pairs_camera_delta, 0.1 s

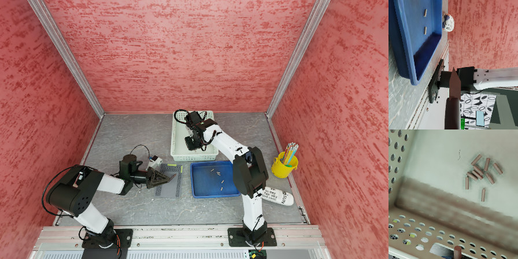R -5 86 924, -20 38 90, 91 -26 31, 3. L -126 233 823, 99 13 6, 13 -64 -76, 10. Camera 888, 0 -64 -77

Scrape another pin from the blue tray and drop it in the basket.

R: position x=+12 y=-5 z=+31 rotation rx=-2.4 ry=+4.7 rz=+7.8 grip=-3 | L: position x=+0 y=+0 z=+4 rotation rx=-0.2 ry=-1.4 rz=-0.8 grip=-10
